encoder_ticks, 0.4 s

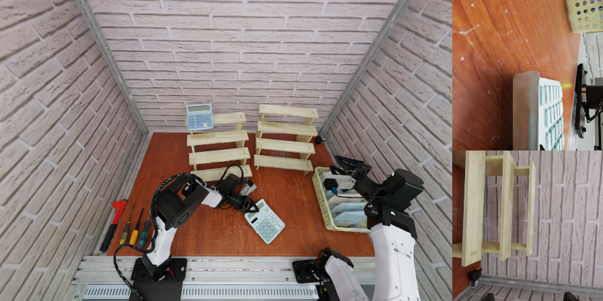R joints -35 49 45 -14 -49 -101, 300 -338 301, 92 33 -21, 21 2 98, 45. L joints -42 120 54 21 54 -34, 225 -83 20, -25 -88 -41, -37 -31 88, 16. Camera -48 60 799, 63 0 -78, 0 -100 1
1646,2605,2560,1890,1495,901,45,1566,3418,2664,2290,2667,1660,16

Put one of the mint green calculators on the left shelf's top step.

1763,2757,2437,2230,1344,926,46,1576,3308,2685,2130,2666,1672,0
